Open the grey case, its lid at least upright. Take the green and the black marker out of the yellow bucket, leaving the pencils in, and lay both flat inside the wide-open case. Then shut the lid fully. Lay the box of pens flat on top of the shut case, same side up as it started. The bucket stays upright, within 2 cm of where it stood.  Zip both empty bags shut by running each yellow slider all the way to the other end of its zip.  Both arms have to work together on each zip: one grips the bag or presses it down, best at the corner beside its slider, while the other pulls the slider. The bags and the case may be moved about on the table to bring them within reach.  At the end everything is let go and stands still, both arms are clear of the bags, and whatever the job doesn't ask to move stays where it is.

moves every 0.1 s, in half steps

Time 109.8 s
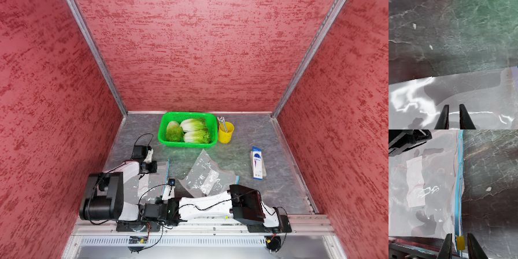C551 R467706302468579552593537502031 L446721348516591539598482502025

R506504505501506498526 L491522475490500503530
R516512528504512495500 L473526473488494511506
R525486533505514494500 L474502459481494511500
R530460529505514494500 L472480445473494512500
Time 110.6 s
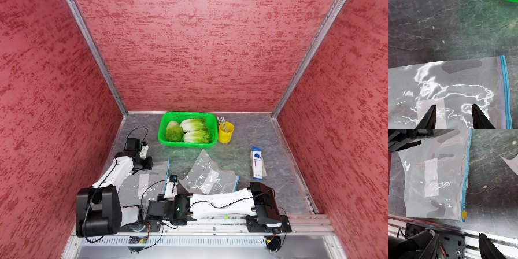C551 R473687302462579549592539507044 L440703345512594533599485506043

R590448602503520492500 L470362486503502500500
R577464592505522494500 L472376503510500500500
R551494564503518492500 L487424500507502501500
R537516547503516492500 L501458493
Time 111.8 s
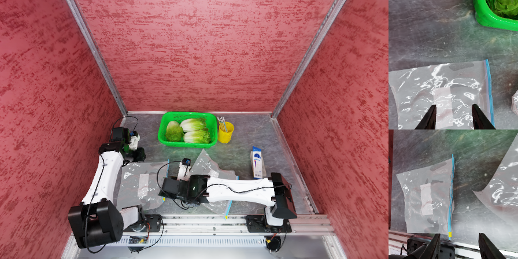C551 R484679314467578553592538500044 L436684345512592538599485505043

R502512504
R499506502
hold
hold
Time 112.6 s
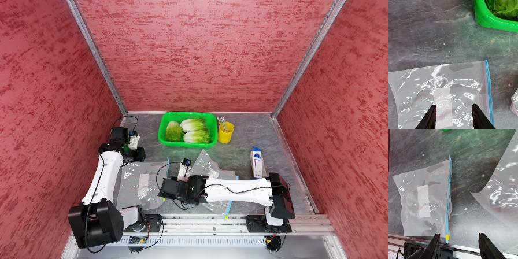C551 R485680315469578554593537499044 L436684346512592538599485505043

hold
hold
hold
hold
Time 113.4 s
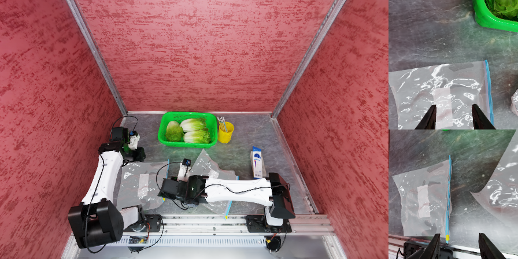C551 R485680315469578554593537499044 L436684346512592538599485505043

done
